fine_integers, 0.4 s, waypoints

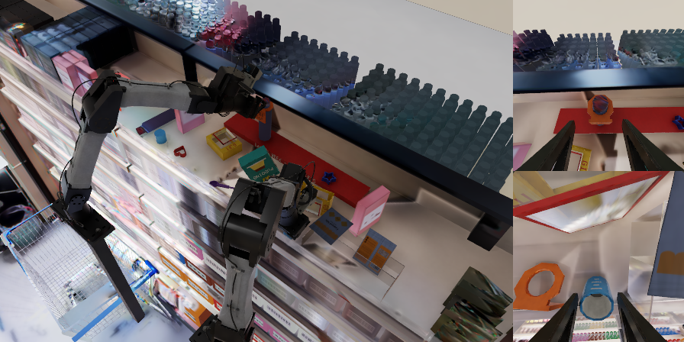R 364 -194 33, 25 -2 -97, -5 -100 1, 54. L 569 112 213, 87 -1 -49, -1 -100 0, 64. Camera -190 -532 1023, 50 42 -75, 64 -77 0
36361,-19408,3313,31004,-767,4000,5434,56909,11245,21283,27095,-225,15805,6396

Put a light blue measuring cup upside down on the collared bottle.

36302,-19390,3334,31023,-773,4043,3737,56915,11270,21271,27101,-221,15802,6428
